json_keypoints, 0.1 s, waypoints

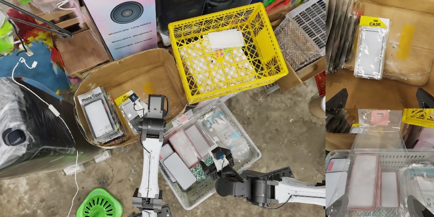R 226 -4 935, 75 29 -60, 31 -95 -7, 81. L 453 190 897, 37 16 -91, 38 -93 -1, 94. Camera 279 167 1857, 18 -5 -98, -28 -96 0
{"right": {"points": [136.8, -38.8, 1007.0, 211.0, 43.6, 938.9, 241.8, -51.9, 931.3]}, "left": {"points": [407.6, 170.8, 1007.1, 474.1, 137.3, 897.1, 430.9, 242.9, 897.9]}}

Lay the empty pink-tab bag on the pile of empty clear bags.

{"right": {"points": [127.9, -87.6, 972.7, 198.0, -18.1, 891.0, 226.9, -103.9, 892.9]}, "left": {"points": [439.9, 180.5, 976.9, 503.9, 141.2, 867.2, 466.1, 249.2, 866.2]}}
